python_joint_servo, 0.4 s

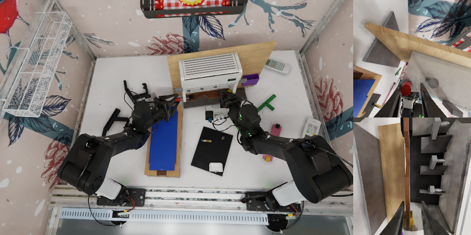R joints 25 97 32 54 1 -87, 409 -118 139, 90 40 -17, 18 2 98, 31. L joints -23 97 35 49 21 -102, 389 75 139, 70 -68 -20, 33 6 94, 35. Camera 0 5 853, 39 8 -92, 3 -100 -8
right.servo_j([0.433, 1.685, 0.566, 0.948, 0.016, -1.518])
right.gripper.move(0.031)
left.servo_j([-0.399, 1.691, 0.618, 0.859, 0.366, -1.773])
left.gripper.move(0.035)

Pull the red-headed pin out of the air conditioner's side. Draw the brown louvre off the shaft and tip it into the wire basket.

right.servo_j([0.429, 1.704, 0.567, 0.951, 0.016, -1.519])
left.servo_j([-0.400, 1.725, 0.613, 0.892, 0.360, -1.787])
left.gripper.move(0.036)
